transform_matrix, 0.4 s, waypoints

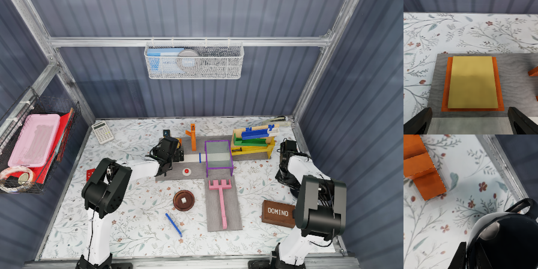R 306 -428 63, 6 -39 -92, -62 -73 27, 8. L 500 105 51, 76 3 -65, 3 -100 -1, 88. Camera -113 -45 925, 63 0 -78, -2 -100 -1
right matrix: 0.778 -0.625 0.064 0.306 -0.556 -0.732 -0.394 -0.428 0.293 0.271 -0.917 0.063; gripper: 0.008
left matrix: 0.646 0.028 0.762 0.500 0.007 -1.000 0.031 0.105 0.763 -0.014 -0.646 0.051; gripper: 0.088

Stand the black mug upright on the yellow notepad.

right matrix: 0.817 -0.560 0.135 0.306 -0.467 -0.781 -0.415 -0.402 0.338 0.276 -0.900 0.117; gripper: 0.000
left matrix: 0.646 0.029 0.763 0.501 0.008 -0.999 0.031 0.105 0.763 -0.014 -0.646 0.051
